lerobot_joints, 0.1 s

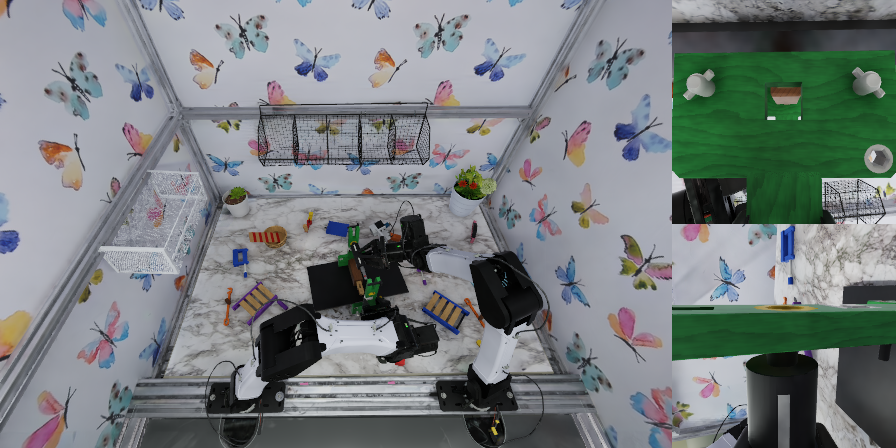R joints 21 110 63 10 -61 53, 357 -6 138, 4 96 -28, 6 -28 -96, 28. L joints -79 116 85 -61 -61 88, 217 -32 122, 86 18 -48, -20 98 0, 32. Camera -117 68 881, 63 0 -78, -1 -100 0
{"right_j1.pos": 21.1, "right_j2.pos": 109.9, "right_j3.pos": 62.9, "right_j4.pos": 9.8, "right_j5.pos": -61.5, "right_j6.pos": 52.5, "right_grip.pos": 29, "left_j1.pos": -79.5, "left_j2.pos": 116.5, "left_j3.pos": 85.0, "left_j4.pos": -60.6, "left_j5.pos": -60.9, "left_j6.pos": 87.7, "left_grip.pos": 34}

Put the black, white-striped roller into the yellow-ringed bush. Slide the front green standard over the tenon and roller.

{"right_j1.pos": 21.1, "right_j2.pos": 110.6, "right_j3.pos": 63.9, "right_j4.pos": 10.0, "right_j5.pos": -60.9, "right_j6.pos": 52.8, "right_grip.pos": 0, "left_j1.pos": -79.5, "left_j2.pos": 116.5, "left_j3.pos": 85.0, "left_j4.pos": -60.6, "left_j5.pos": -60.9, "left_j6.pos": 87.7, "left_grip.pos": 0}
